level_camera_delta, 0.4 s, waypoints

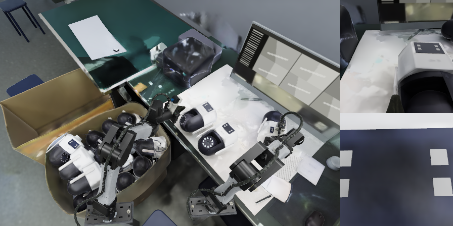R 494 907 409, 27 82 50, 92 -7 -39, 47. L 60 850 594, 82 22 52, 54 -1 -84, 0. Camera 981, -1 83 55, 100 1 0

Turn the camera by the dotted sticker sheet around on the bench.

R454497530503557506457 L500500500500500500500
